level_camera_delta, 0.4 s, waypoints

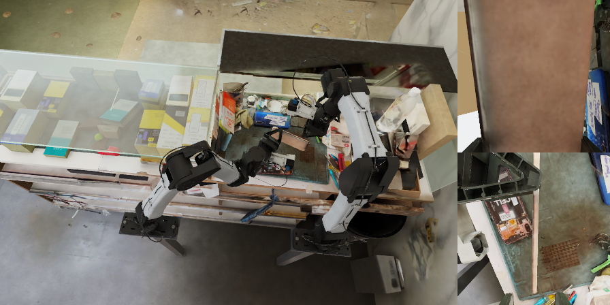R 290 772 488, -24 97 4, 43 6 90, 31. L 204 851 517, 61 4 79, -5 100 -2, 67. Camera 982, 2 89 46, 100 -2 0

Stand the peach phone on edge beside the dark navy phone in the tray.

R500488501505500500501 L500489500501500497460
